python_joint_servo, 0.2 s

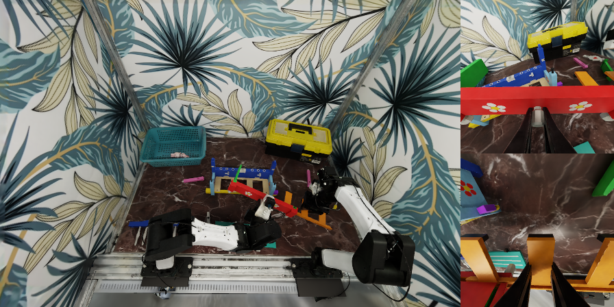R joints -4 74 53 -67 -13 15, 211 -282 112, 5 21 -98, -32 -92 -22, 29. L joints -80 100 54 13 -61 -16, 214 -76 166, 93 -25 -28, -32 -92 -22, 17. Camera -114 68 893, 63 -1 -78, 0 -100 2
right.servo_j([-0.077, 1.288, 0.932, -1.163, -0.220, 0.259])
right.gripper.move(0.029)
left.servo_j([-1.404, 1.747, 0.944, 0.225, -1.073, -0.285])
left.gripper.move(0.017)

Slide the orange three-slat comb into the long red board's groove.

right.servo_j([-0.037, 1.302, 0.954, -1.166, -0.214, 0.295])
right.gripper.move(0.000)
left.servo_j([-1.404, 1.747, 0.945, 0.227, -1.073, -0.286])
left.gripper.move(0.000)
